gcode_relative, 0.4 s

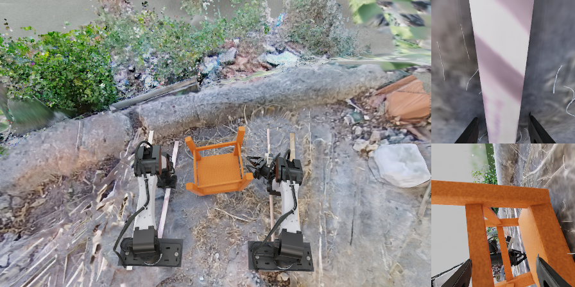R 487 -149 120, 59 79 -17, -20 -5 -98, 67. L 383 278 2, -7 -1 -100, -3 -100 1, 51. Camera -126 -22 1330, 51 4 -86, 3 -100 -2

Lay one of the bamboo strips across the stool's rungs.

T1 G91 G1 X-16.9 Y-29.7 Z-4.9 A-7.0 B5.8 C0.1 S41.5
T2 G91 G1 X1.0 Y0.2 Z0.5 A0.0 B0.0 C0.0 S50.2
